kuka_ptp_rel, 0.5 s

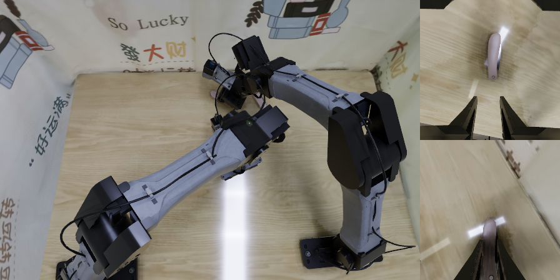R joints 23 131 95 -30 -19 -32, 460 -51 18, 23 46 -85, 86 -50 -4, 24. L joints -57 128 109 -71 0 -77, 232 -53 66, 0 0 -100, 34 -94 0, 40. Camera 108 17 705, 30 -3 -95, -9 -100 0

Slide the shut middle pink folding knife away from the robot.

R: PTP_REL {A1 0.30, A2 0.88, A3 -0.03, A4 1.08, A5 1.27, A6 -0.35}
R: GRIP(7.6)
L: PTP_REL {A1 0.03, A2 0.09, A3 0.10, A4 -0.13, A5 -0.08, A6 -0.06}
L: GRIP(39.2)
